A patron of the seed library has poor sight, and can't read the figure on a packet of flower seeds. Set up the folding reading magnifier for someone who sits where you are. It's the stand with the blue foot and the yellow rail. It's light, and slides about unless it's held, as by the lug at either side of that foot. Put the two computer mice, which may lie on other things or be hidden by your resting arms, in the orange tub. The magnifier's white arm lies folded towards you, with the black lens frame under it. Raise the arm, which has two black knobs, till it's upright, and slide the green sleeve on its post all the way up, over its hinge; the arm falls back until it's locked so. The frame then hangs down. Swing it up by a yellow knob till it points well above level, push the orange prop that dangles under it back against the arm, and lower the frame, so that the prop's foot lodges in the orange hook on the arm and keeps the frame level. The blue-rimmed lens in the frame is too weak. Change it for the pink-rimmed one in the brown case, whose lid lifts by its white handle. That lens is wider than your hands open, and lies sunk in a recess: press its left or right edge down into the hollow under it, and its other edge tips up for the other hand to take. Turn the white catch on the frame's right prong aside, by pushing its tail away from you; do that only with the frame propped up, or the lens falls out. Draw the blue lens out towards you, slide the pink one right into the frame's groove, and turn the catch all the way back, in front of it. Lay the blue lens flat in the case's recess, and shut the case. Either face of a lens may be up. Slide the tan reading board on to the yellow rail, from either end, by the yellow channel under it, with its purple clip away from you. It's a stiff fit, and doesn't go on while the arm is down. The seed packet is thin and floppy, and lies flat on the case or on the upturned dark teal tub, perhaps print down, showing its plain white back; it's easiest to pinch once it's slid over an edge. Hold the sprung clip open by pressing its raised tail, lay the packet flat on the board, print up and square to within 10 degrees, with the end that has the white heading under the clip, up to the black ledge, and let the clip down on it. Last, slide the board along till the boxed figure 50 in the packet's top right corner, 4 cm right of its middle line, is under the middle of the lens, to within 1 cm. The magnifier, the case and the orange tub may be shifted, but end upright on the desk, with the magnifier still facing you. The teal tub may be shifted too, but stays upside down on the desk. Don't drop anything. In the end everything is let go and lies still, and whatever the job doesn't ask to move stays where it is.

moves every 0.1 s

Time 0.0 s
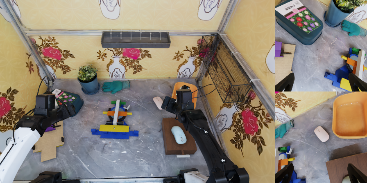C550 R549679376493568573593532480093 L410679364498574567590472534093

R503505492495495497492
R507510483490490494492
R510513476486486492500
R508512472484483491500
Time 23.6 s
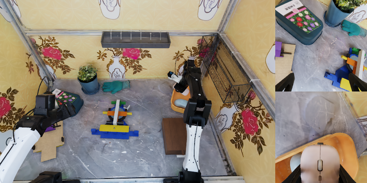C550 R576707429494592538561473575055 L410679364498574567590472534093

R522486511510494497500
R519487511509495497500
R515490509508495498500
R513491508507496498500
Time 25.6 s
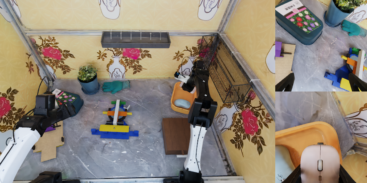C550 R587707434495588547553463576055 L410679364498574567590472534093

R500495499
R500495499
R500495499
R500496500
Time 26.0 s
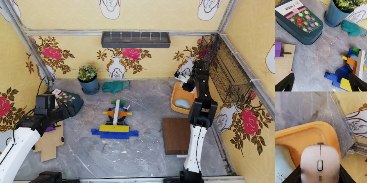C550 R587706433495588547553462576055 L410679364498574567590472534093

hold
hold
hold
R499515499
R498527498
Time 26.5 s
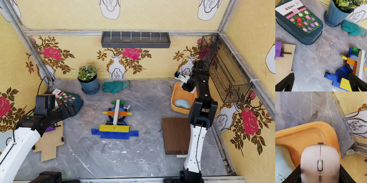C550 R587707433495588547553463576055 L410679364498574567590472534093

R498530498500499500500
R499526503
R499518507504498499500
R499515506504498499500
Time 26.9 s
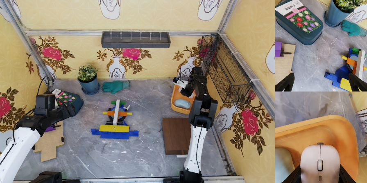C550 R587717431494589545553465577055 L410679364498574567590472534093

R498513505503498500500
R498510504503499500500
R499507504
R499508502
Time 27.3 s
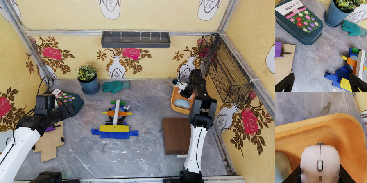C550 R587721432494588546552463577055 L410679364498574567590472534093

R499507502
R499508502
R499509502
R499508502
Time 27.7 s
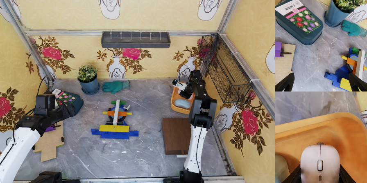C550 R587722432494588547552462577055 L410679364498574567590472534093

R499507501
R498507500499499500517
R498507499499499500517
R498507498499500500511
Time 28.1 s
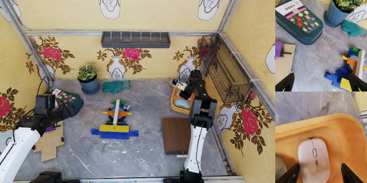C550 R587722433494587548552461576071 L410679364498574567590472534093

R498508498
R498507498
R499505498
R500504499
R500504499
R500503499
R500503499
R500503499
R500503499
R500503499
R501503499
R501503499
R500503499
R500503499
R500503499
R501503499
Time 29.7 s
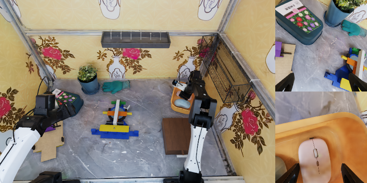C550 R587723432494587548552461576071 L410679364498574567590472534093

R500488498 L505503501500507499460
R500473498 L511507503500514499460
R500468499 L512508503500515499462
R501454502 L515511504499518498482
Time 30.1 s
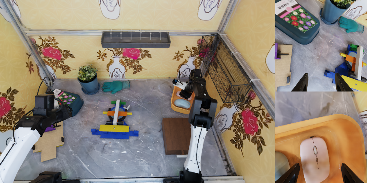C550 R587719432494588547552463577071 L412680364505574567592471526042

R500449499 L517511505500521498490
R500454497 L516509505500519498500
R486463492500497505500 L517509504501520498500
R471473486499493510500 L518509504501521498500
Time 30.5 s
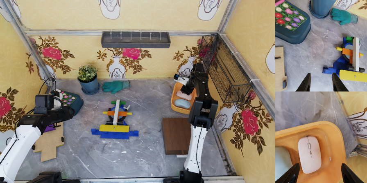C550 R586710432493588547552463577071 L416683365517575564595469511037

R465474485499492513500 L517509504501520498500
R455470486501490516500 L518510504501521498500
R449468487503488518500 L519510504501522497500
R451471487503489517500 L517508503501520497500
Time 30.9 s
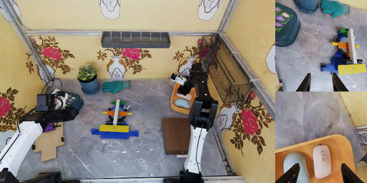C550 R576707428477587544550471582071 L420686366530576558594467494037

R450473487503489518500 L517507503501521497500
R449474487503488519500 L519505503502522497500
R454475489503489517500 L517503504503521497500
R452476489504489518500 L518501505503521496500
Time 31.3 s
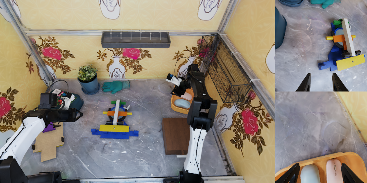C550 R563705425460582541546480586071 L424691367542576550591465478037

R449477488504488519500 L518499505503522496500
R454477489504489518500 L516498504503520496500
R452477491505489519500 L517500502502521496500
R451479490506489520500 L518502500502522496500
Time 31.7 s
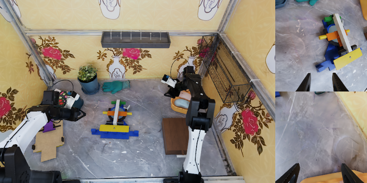C550 R551705421445575535541488590071 L428693369552575542585463461037

R455480491506490518500 L517501500501520496500
R453480491506489519495 L518502499501521495500
R451479492507489520495 L519502499501522495500
R456479492506490519490 L518501499500521495500
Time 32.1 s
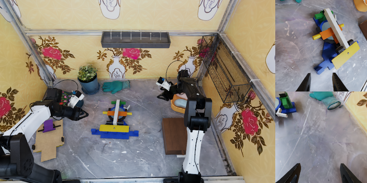C550 R538707417431566530535494594066 L431695371560574532576462447037

R455480491506489519490 L518503497500521495500
R454481492507489520490 L520503496500522495500
R457484492506489519490 L520502495499521494500
R455488490506489520490 L521503495499521494500
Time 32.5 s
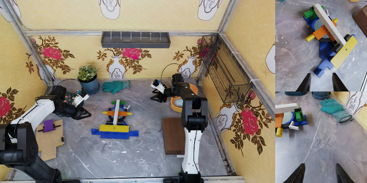C550 R525708414419554524527497596051 L435698372565573521564461434037

R455490491506489520490 L520503494499522494500
R458495491505489519490 L520502493498521494500
R457498491505489520490 L520503493498521494500
R457504492504489520490 L520503492497521494500
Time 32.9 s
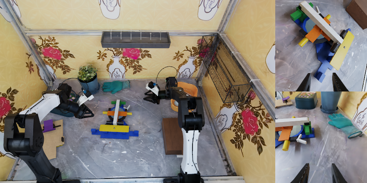C550 R513709411410539519519497598036 L439700374569572508550461423037

R459512490502489519490 L519503491497520494500
R459515490501488519493 L518503491496520493500
R462512491502489518500 L517502490496518493500
R467507492503490517500 L516501490496516493500
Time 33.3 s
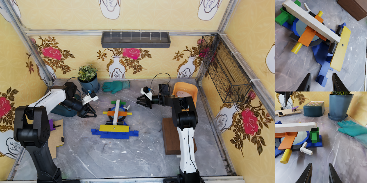C550 R501716408404525510511502599028 L443703375571571496535460415037

R472504493504491515500 L515500489495514494500
R482498495504493511500 L512497489495510494500
R490494497504495507500 L514499490495513494500
R495492498503496504500 L515501490494515494500
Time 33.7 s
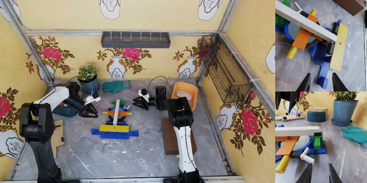C550 R496717407401516507507501600028 L445704375570570488524460411037

R497495497502497503500 L517502492494516494500
R497497497502497502500 L514501489493512494500
R497498497502497502500 L511499487493511495500
R497500497 L510497488493510495500
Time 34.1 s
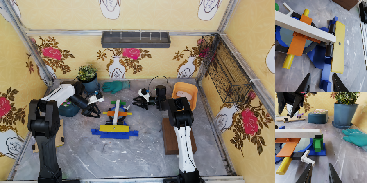C550 R495716407401514505505499600028 L448706375569569479512460409037

R498502498 L512499490493511495500
R498503499 L513501488492512495500
R499503499 L512501487492511496500
L508499486492508497500
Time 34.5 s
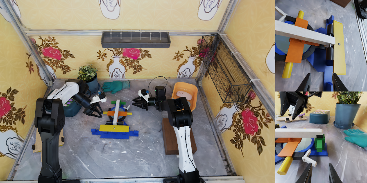C550 R495717406401513504504499600028 L451707376568567471501460408037

L505497486492504497500
L503496487492502498500
L503497489493501498500
L503497490493501498500
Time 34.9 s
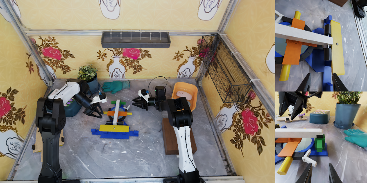C550 R495717406401513504504499600028 L451707375568567469499459409037

L503497490493501498500
L503498491493500498500
L503498493495500498500
L503497496497500498500
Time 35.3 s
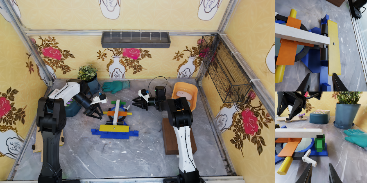C550 R495717406401513504504499600028 L452707373568565465498455411037

L502498498
hold
hold
hold
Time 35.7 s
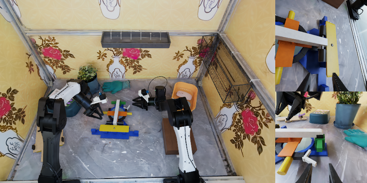C550 R495717406401513504504499600028 L452706373569564465497454411037

hold
L507505497
L514511494
L518515492
L518513493501500501500
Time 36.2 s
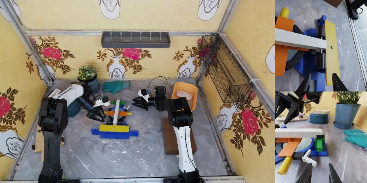C550 R495717406401513504504499600028 L456711369568563462496451413037

L515508498
L509502501503498500500
L506501501503498500500
L505500501503498500500
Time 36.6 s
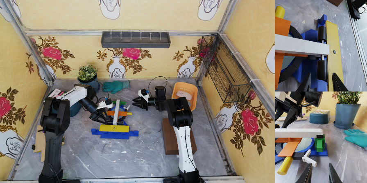C550 R495717406401513504504499600028 L459714369568563461496451413037

L506501499503498500500
L507501499503499500500
L508500499504499500500
L508498500504499499500
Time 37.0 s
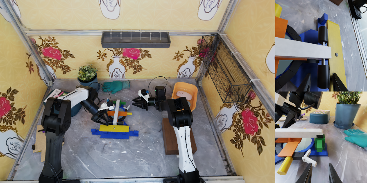C550 R495717406401513504504499600028 L461716367567563461496451413037

L505497500504498499500
L503496501504499500500
L502496502505499501500
L501496502505500501500
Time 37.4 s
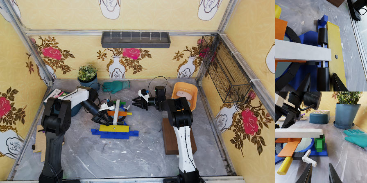C550 R495717406401513504504499600028 L462716367569562461496450414037

L501496502505500501500
L501496502505500501494
L501496502504500501494
L499497502503500501488
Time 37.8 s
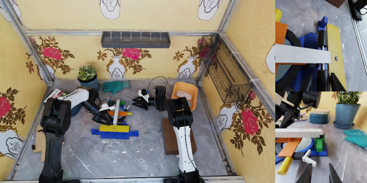C550 R495717406401513504504499600028 L463715367569563463496453412030

L497498501502500501488
L496499500500500501488
L497500500500500501488
L498500501500500501489
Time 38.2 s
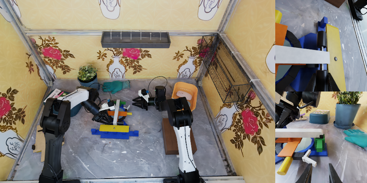C550 R495717406401513504504499600028 L463715367569563463496453412019

L498500501500500501494
L498500501500500501494
L499500500500500501494
L499500500500500501504
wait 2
L499495500502500501500
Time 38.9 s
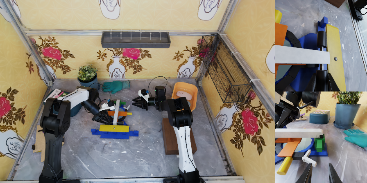C550 R495717406401513504504499600028 L463715367569563464496453412019

L498489501504500501500
L499484501505500500500
L500480501505500500500
L500470504510500499500
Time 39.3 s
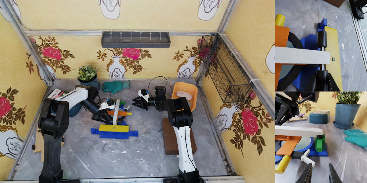C550 R495717406401513504504499600028 L463711368567566466496458409019

L500460508514499498500
L501453513520499498500
L502451517523499498500
L502454522524499497500
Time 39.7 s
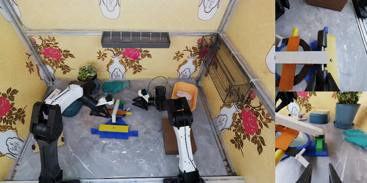C550 R495717406401513504504499600028 L463699371568571480495477403019

L503457526524499497500
L503460530525499497500
L503460534527499497500
L504461540529500497500
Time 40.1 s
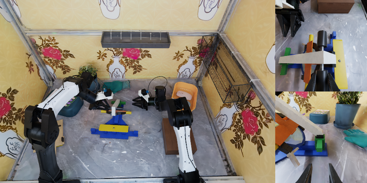C550 R495717406401513504504499600028 L463689378569573495495498400019

L504462544530500497500
L504464550532500496500
L504466554534500496500
L505470557535500496500
